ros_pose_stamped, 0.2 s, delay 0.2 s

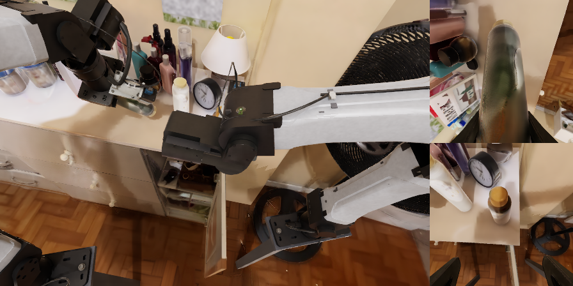R 198 -104 167, 70 -17 -69, -28 -96 -4, 91. L 355 144 170, 48 -1 -88, -83 34 -45, 46. Camera -82 5 557, 55 -18 -82, -18 -98 9
right_pose: {position: {x: 0.1982, y: -0.1044, z: 0.1674}, orientation: {x: 0.910, y: -0.138, z: 0.390, w: 0.035}}
right_gripper: {position: 0.0911}
left_pose: {position: {x: 0.3546, y: 0.1440, z: 0.1700}, orientation: {x: -0.557, y: 0.793, z: -0.144, w: 0.201}}
left_gripper: {position: 0.0464}

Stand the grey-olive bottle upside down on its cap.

right_pose: {position: {x: 0.1929, y: -0.1284, z: 0.1654}, orientation: {x: 0.882, y: -0.107, z: 0.456, w: 0.055}}
right_gripper: {position: 0.0922}
left_pose: {position: {x: 0.3713, y: 0.1434, z: 0.1737}, orientation: {x: -0.392, y: 0.866, z: 0.051, w: 0.306}}
left_gripper: {position: 0.0018}
